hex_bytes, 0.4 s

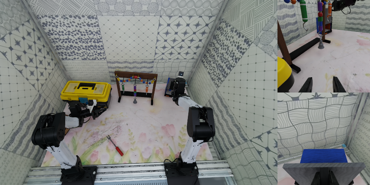R 312 661 665, 25 30 92, 97 0 -26, 12. L -239 737 466, 90 9 42, 43 -1 -90, 31. Camera 876, 1 77 64, 100 -2 0

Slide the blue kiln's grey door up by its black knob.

8747FE7E97F18097F1FFF800800800800800800A39
